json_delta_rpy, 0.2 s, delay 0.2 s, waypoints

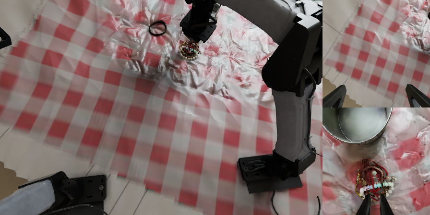R 466 -126 68, 21 -16 -96, -69 -72 -4, 15. L 277 351 309, 48 1 -88, 0 -100 -1, 92. Camera 48 73 547, 32 -9 -94, -11 -99 6

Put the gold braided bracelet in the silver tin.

{"right": {"position": {"x": -2.3, "y": -1.0, "z": -3.8}, "rotation": {"roll": -0.5, "pitch": 0.8, "yaw": 0.2}, "grip": 0.16}}
